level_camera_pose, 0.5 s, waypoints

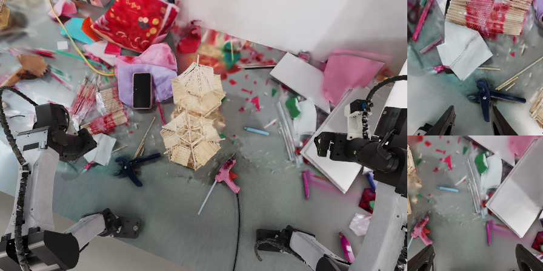R 364 575 191, 3 87 49, 100 1 -8, 93. L -378 732 222, -3 97 24, 84 -10 53, 44. Camera 900, 1 94 34, 100 -2 0
R591644298503587549600501492093 L406683305497597524584490553044

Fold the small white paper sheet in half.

L394711303499600502535499593030
